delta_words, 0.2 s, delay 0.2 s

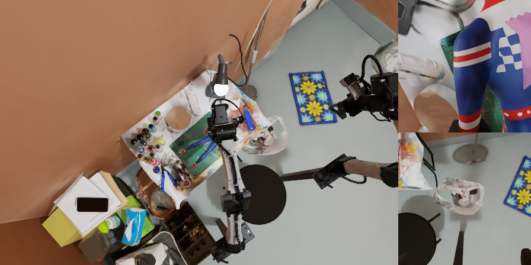R 571 870 346, -26 88 39, 85 1 53, 94. L 73 1025 292, -8 93 37, 31 37 -87, 14. Camera 1185, 0 97 24, 100 0 0

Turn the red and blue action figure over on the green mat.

R right 0 L down 3 near 24 tipnear 1 ccw 20 tipright 8 close 14
